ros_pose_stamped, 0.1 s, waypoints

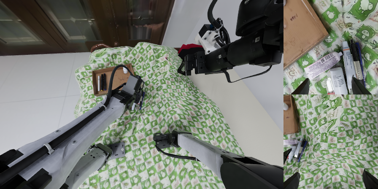R 278 -233 326, 46 1 -89, 0 -100 -1, 92. L 304 5 91, 49 -18 -86, -47 -88 -9, 60. Camera 89 17 568, 39 -13 -91, -15 -99 7
right_pose: {position: {x: 0.2776, y: -0.2334, z: 0.3256}, orientation: {x: -0.972, y: -0.001, z: -0.236, w: 0.005}}
right_gripper: {position: 0.0917}
left_pose: {position: {x: 0.3040, y: 0.0049, z: 0.0910}, orientation: {x: 0.931, y: -0.248, z: 0.267, w: 0.024}}
left_gripper: {position: 0.0601}

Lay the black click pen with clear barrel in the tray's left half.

right_pose: {position: {x: 0.2777, y: -0.2334, z: 0.3258}, orientation: {x: -0.972, y: -0.001, z: -0.237, w: 0.005}}
right_gripper: {position: 0.0918}
left_pose: {position: {x: 0.2825, y: -0.0106, z: 0.1030}, orientation: {x: 0.953, y: -0.203, z: 0.223, w: 0.022}}
left_gripper: {position: 0.0612}
